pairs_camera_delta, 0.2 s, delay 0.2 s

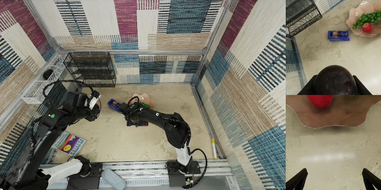R -29 200 847, 12 45 89, 99 -4 -11, 92. L -279 80 688, 10 -4 99, 86 51 -7, 57. Camera 895, -1 -64 -77

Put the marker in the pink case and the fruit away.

R: position x=-2 y=+38 z=-42 rotation rx=-1.8 ry=-7.0 rz=-4.9 | L: position x=-39 y=-39 z=-10 rotation rx=+5.1 ry=-3.4 rz=-6.2 grip=-6
